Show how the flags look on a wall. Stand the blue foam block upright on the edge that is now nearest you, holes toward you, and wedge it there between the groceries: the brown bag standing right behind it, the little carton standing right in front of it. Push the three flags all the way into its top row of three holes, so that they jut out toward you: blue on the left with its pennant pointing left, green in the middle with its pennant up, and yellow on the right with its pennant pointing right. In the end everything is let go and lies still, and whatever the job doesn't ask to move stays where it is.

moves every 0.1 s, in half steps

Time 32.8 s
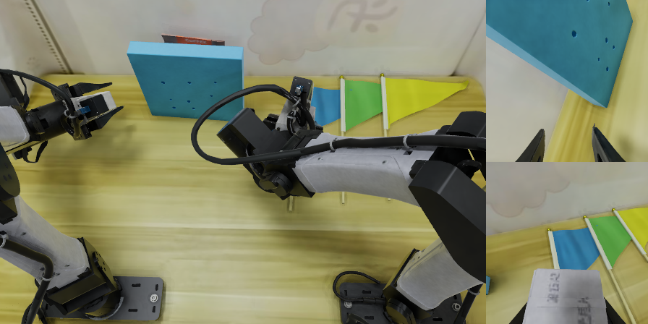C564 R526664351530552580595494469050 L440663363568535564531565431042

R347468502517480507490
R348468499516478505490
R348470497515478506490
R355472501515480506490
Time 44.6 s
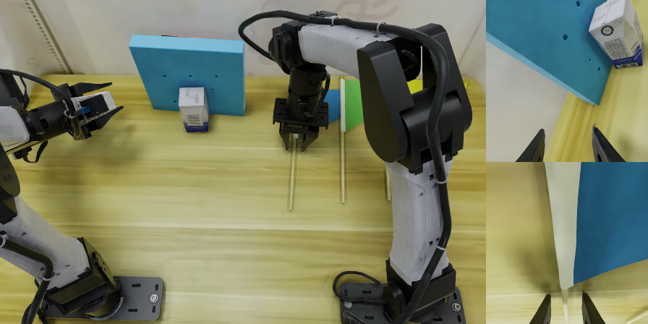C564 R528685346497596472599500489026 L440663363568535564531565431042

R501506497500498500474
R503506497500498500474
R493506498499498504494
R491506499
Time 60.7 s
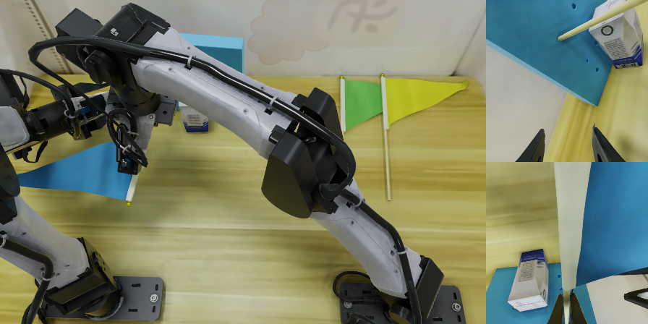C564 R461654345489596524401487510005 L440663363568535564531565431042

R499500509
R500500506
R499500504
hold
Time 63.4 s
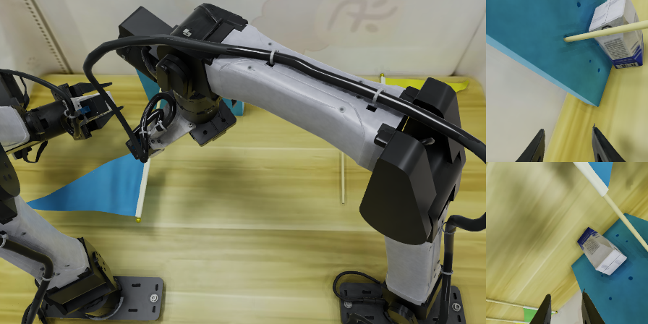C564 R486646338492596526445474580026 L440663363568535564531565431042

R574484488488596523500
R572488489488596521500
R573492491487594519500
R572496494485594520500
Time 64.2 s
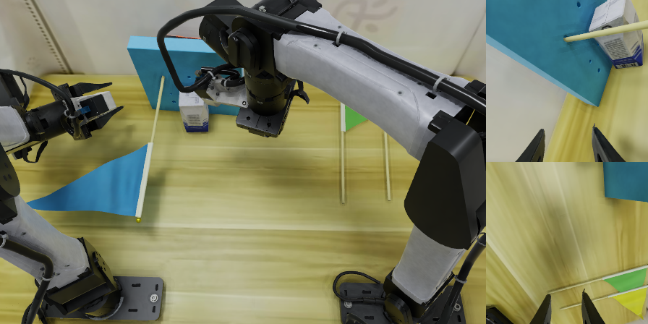C564 R514651339505599512536487592026 L440663363568535564531565431042

R572514508484590509500
R573518512482590508500
R575524516480588504500 L514488491490500509500
R574532520478588503500 L529476484481500519500
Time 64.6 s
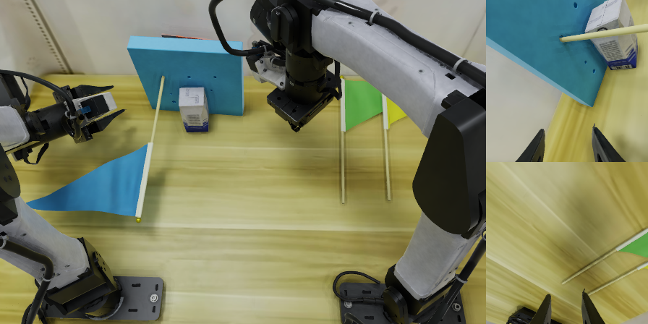C564 R529654342507600500575495566026 L442664361569539561532558426042

R573544523475586500500 L547448483477500539500
R571546525475586500500 L553422489476502556500
R565540525477582501500 L544426494479500559500
R560532529481578500500 L527440500482494554500
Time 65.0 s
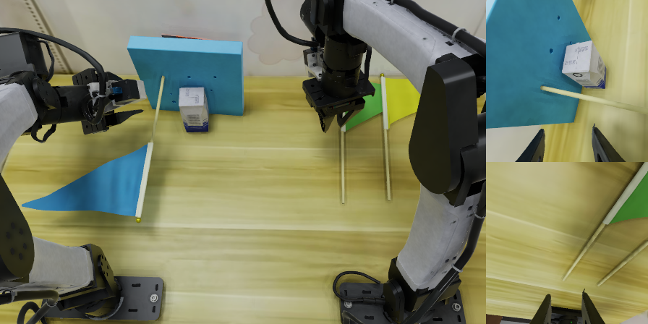C564 R544662345506598481596500527026 L454653355562563547515550415042

R545522529485566501500 L509466503484490541500
R536518528490558501500 L501474504487488532500
R523510524494544502500 L492480509495490523500
R515506520496534501500 L490480509501492515500
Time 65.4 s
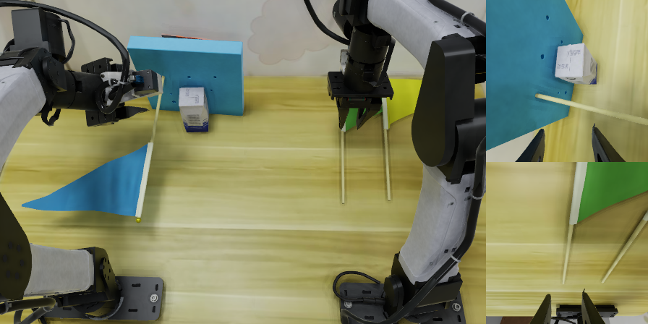C564 R552666348500596473600499499026 L456652354551575542510543410042

R503500516499520503500 L490482509503494510500
R496498514501512502500 L494480508504496505500
R493496511503506503500 L496478508506496504500
R493496511503504503500 L499478509505498503500
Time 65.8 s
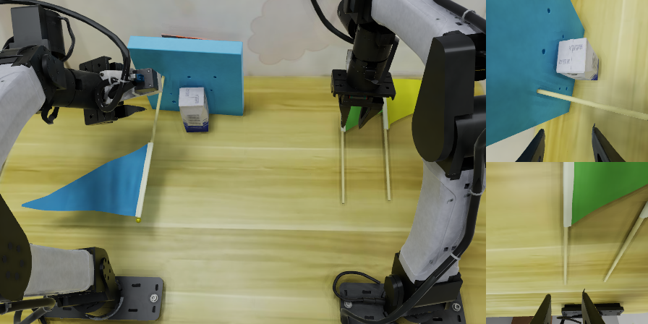C564 R553667348499596472600499493026 L456651355549576543510543410042

R495496510 L500482506
R495496510 L499488504
R497496509 L500496500
R497498505
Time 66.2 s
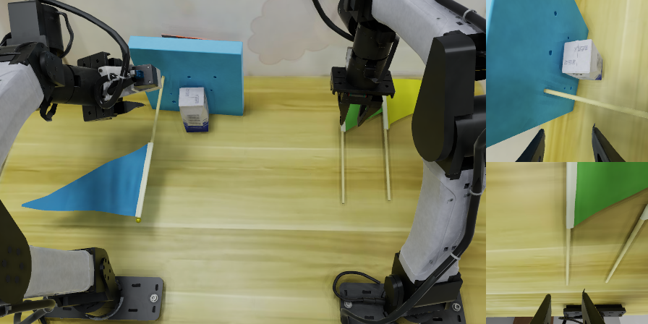C564 R552666349498596473600500492026 L455650356548576544510545411042

hold
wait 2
R502516499
R501532497
R503558491
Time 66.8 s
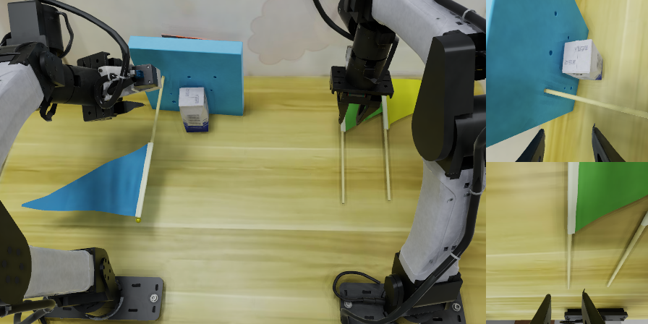C564 R552668351497597475600501492026 L455649356548576544510545411042

R506578479
R505576477493500498500
R505566477493500498500
R503550482
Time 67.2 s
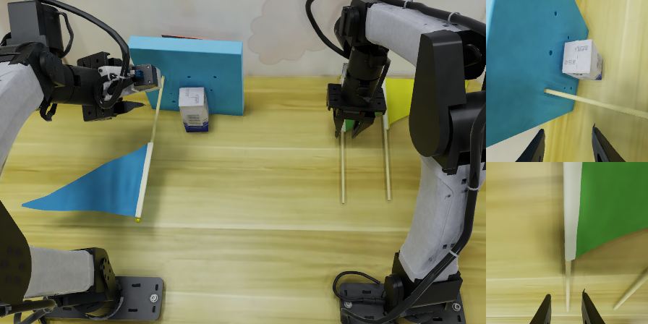C564 R552679350497597474600501491026 L455649356548576544510545411042

R503544484
R503536484
R503532484
R503522484
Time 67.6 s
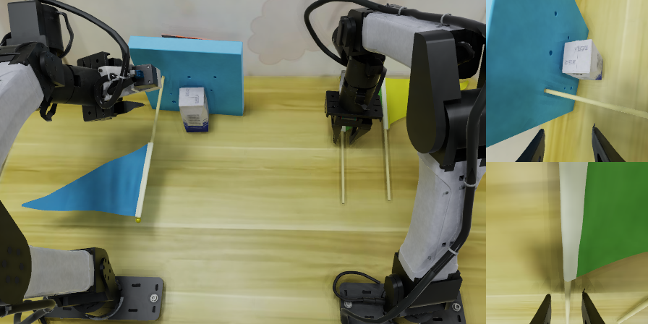C564 R552684349497596474600501491026 L455649356548576544510545411042

R502516487
R502512487
R503510489
R502510487
R502510487
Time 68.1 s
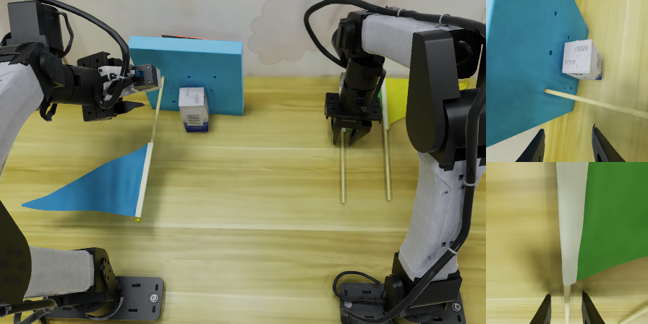C564 R552685349497596473600501491026 L455649356548576544510545411042

R503508489
R501506491
R501506491
R501506491
R501506491
R501506491
R501506491
R501506491
R501506491
R501506491
R501506491
R501506491497500499474
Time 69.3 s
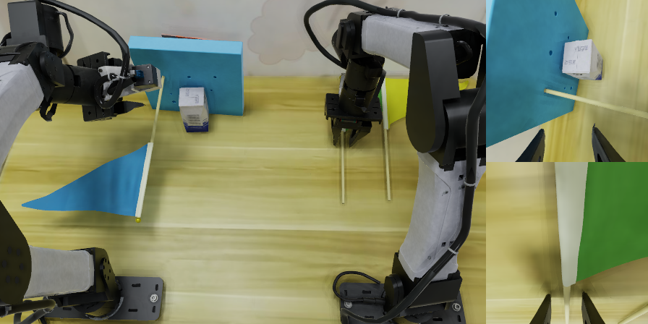C564 R553685349498596473600500491017 L455649356548576544510545411042

R501506491497500499474
R494506494497500503493
R492506494
R492506494
R492506494
R492486494
R492464494
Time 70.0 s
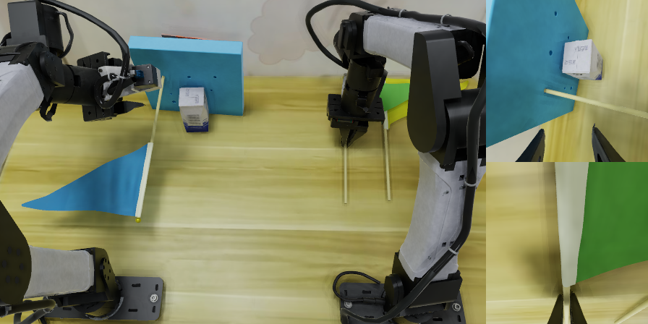C564 R554685348499596472600499491005 L455649356548576544510545411042

R485438494504494505496
R480414496512488505496
R463408491535468510496
R448410481552450512496
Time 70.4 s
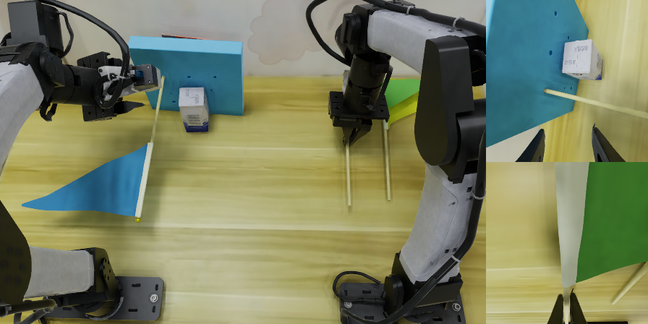C564 R552676345498597477600501497005 L455649356548576544510545411042

R438422457559436512496
R436436447556430511496
R442444443555428507496
R443446443557426507496
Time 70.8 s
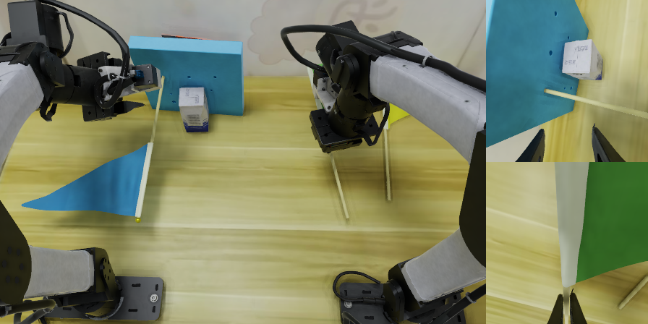C564 R541668336492599507595505531005 L455649356548576544510545411042

R444446445558426504496
R445448447560428504496
R442450452560430504496
R445454455559432502496
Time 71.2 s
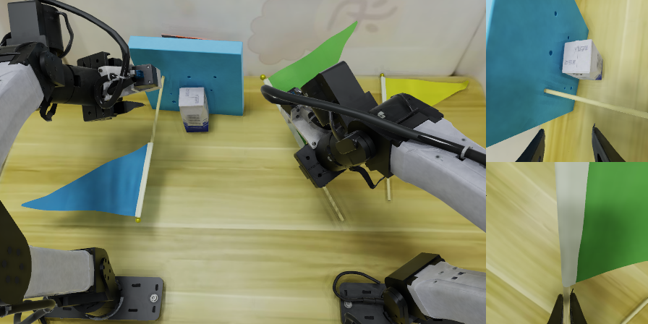C564 R530661327478592533576494564005 L455649355548576544510545411042

R443456462561434499496
R443460466563436499496
R443462474566438495496
R444464478568438495496
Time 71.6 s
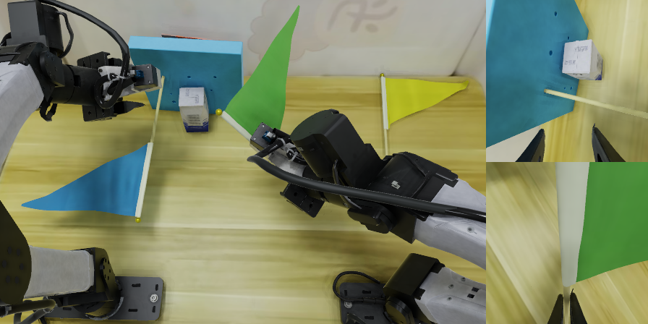C564 R518655321459576551551472582005 L455649355548576544510545411042

R445468486569440492496
R444472489571442492496
R442476496572442489496
R441480498573442487496
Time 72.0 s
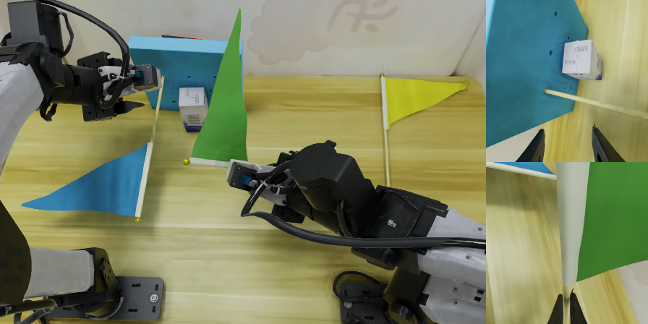C564 R506650321440552561528443577005 L455649355548576544510545411042

R441486505571446485496
R438496503568448482496
R437502501565448481496
R437504501563448481496
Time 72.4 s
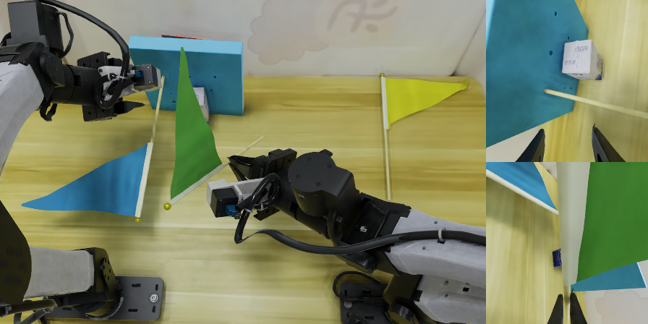C564 R495649324426531560511418556005 L455649355548576544510545411042

R434500505566448483496
R433500507567448485496
R435504507562450484496
R437502506556452486496
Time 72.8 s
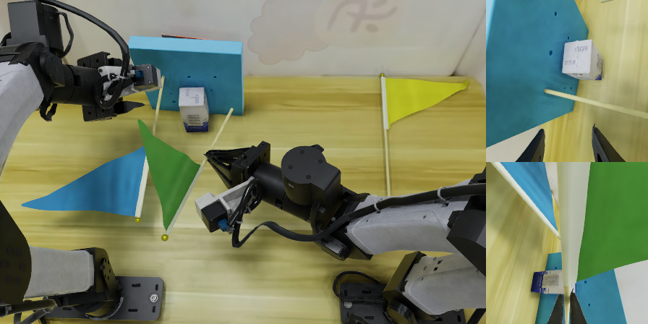C564 R486651326415519549495404529005 L455649355548576544510545411042

R435490508550458492496
R435476515544464498496
R444480516532476500496
R452482520521484501496
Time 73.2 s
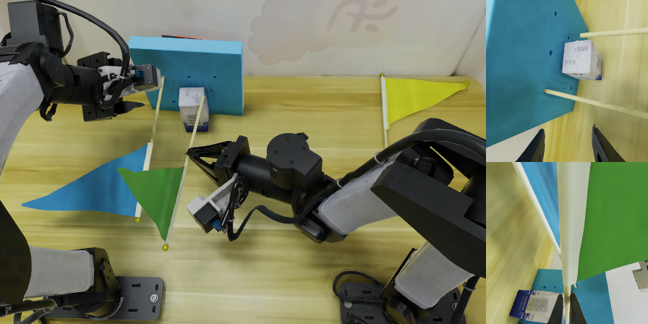C564 R477653328409515538489401512005 L455649355548576544510545411042

R462480519514492504496
R471476520512494505496
R480474515510496505496
R485472511508498506496
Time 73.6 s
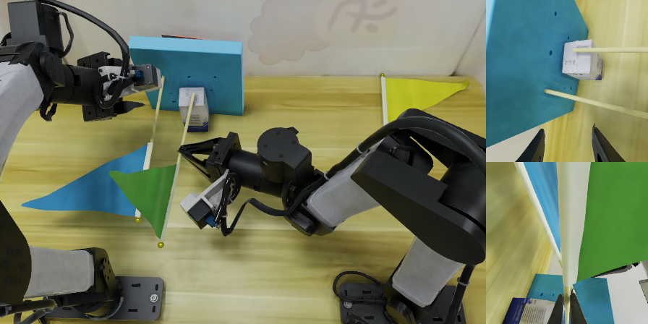C564 R474654330408515536488401509005 L455649355548576544510545411042

R488474508508498506496
R488472508508498506496
R488474508508498506496
R488472508506498506496
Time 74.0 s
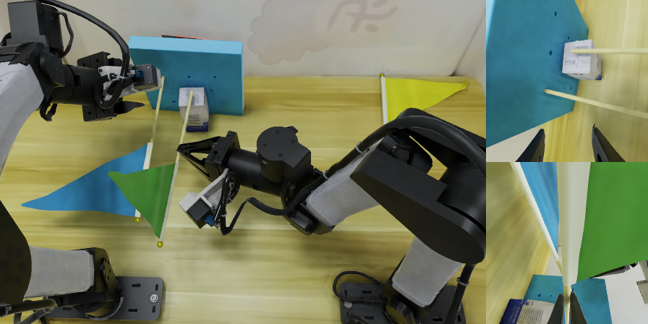C564 R474653330408513536489401508005 L455649355548576544510545411042

R492478507506500504496
R495486504
R499492503
R499494503
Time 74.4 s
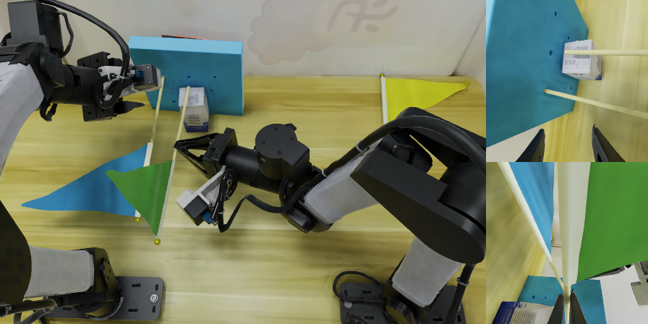C564 R473651331407512536490401506005 L455649355548576544510545411042

R500494500
R500496500
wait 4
R496496508
R492496515500504500496
R494498521
R500506525
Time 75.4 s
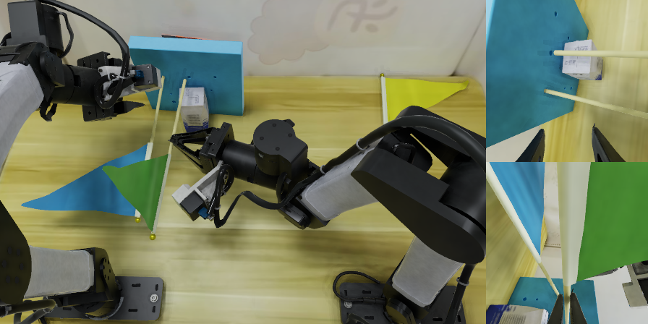C564 R472648333407509537492400504005 L455649355548576544510545411042

R504516520
R504522511496500495496
R501524504496500495496
R501522502496500495496
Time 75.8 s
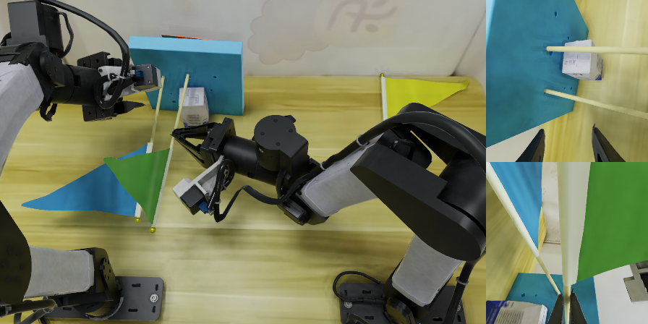C564 R472648335408509538492400504005 L455649355548576544510545411042

R500518500496500495496
R500518500
R500516500
R500512500
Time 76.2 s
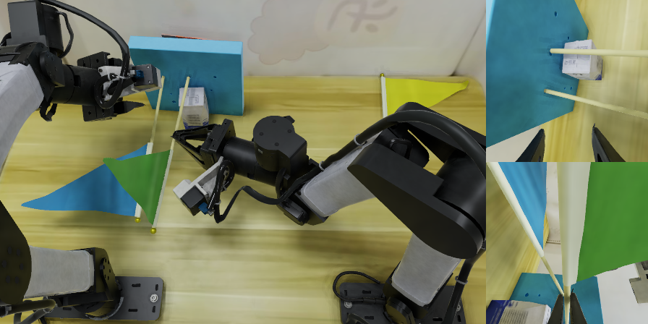C564 R472650335408510538491401505005 L455649355548576544510545411042

R500506500
hold
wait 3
R499502503
R497504505
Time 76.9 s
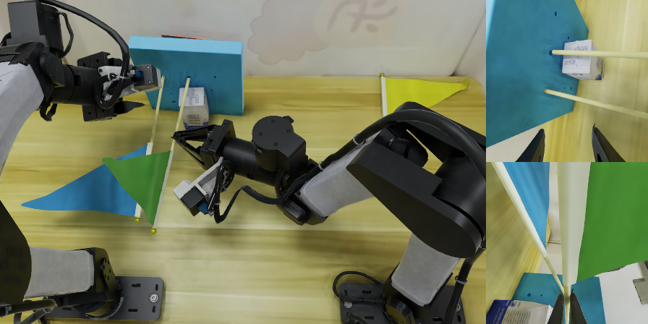C564 R472651335408511538490401506005 L455649355548576544510545411042

R497504505
hold
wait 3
R501496502
R501496504
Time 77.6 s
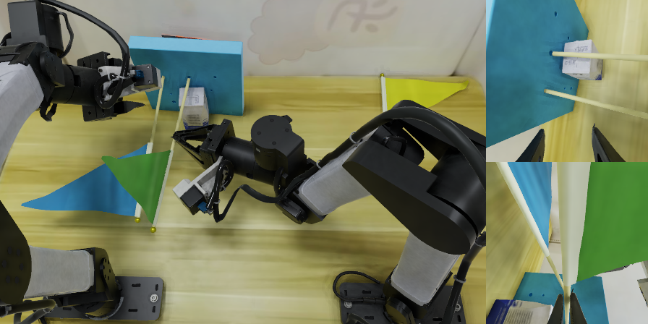C564 R472651336408512538490401506005 L455649355548576544510545411042

R501496502
hold
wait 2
R499498503
R500498506
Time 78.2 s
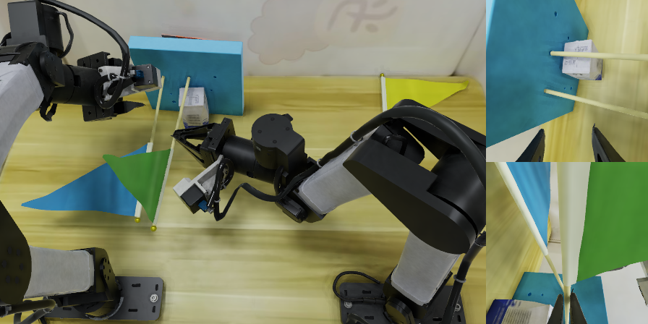C564 R472651336408511538490401506005 L455649355548576544510545411042

R501498510
R501500510
R500500506
hold
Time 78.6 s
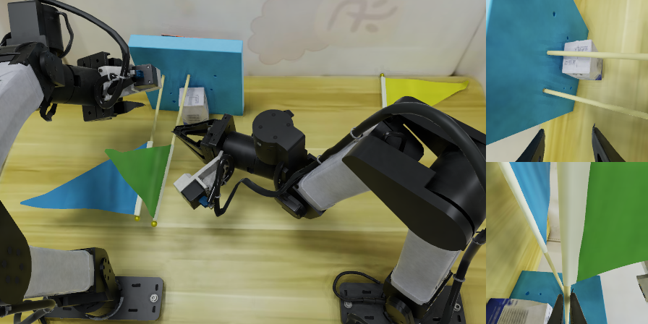C564 R472651338408511538491401506005 L455649355548576544510545411042

hold
hold
R501502508
R502504518
R503504522
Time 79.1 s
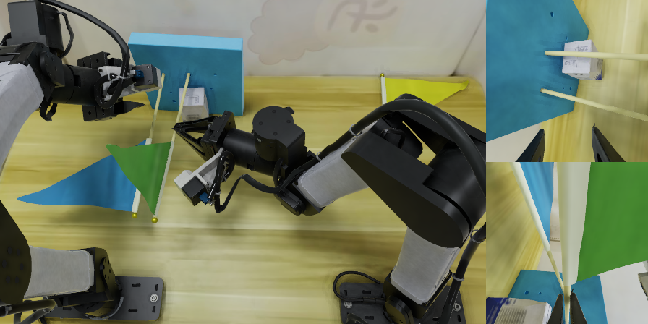C564 R472651340408511538491401506005 L455649355548576544510545411042

R503504522
R503502522
R501500523
R501502515
